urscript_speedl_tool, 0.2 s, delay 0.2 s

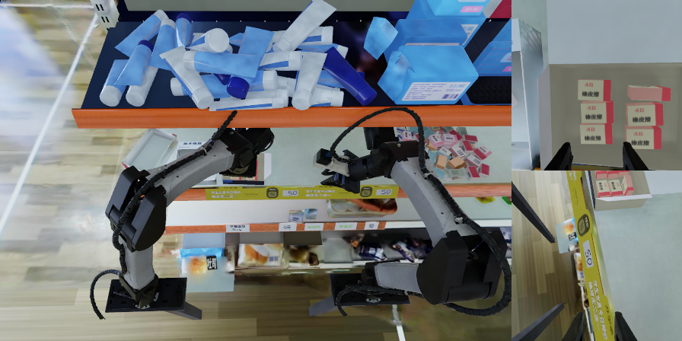R 205 715 384, -60 78 18, 17 -9 98, 27. L -45 767 444, -9 93 37, 100 10 -1, 43. Camera 824, 1 87 49, 100 -1 0

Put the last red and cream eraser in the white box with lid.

speedl(in_tool([0.000, 0.000, 0.000, 0.00, 0.00, 0.00]), a=5) # right
rq_move(180) # right
speedl(in_tool([-0.014, -0.013, -0.047, -0.05, 0.12, 0.01]), a=5) # left
rq_move(140) # left
